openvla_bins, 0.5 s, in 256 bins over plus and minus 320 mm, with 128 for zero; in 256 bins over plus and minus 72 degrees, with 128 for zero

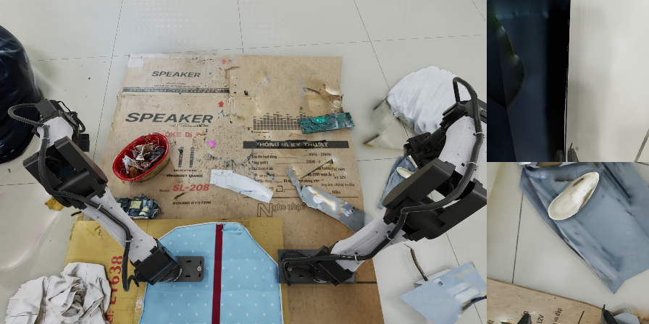R 514 1 747, 13 37 92, 30 87 -39, 45. L -608 -38 883, -45 31 84, 88 -3 48, 2. Camera 834, -1 -40 -92

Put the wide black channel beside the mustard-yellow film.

128 128 128 128 128 128 126 128 128 128 127 128 128 0
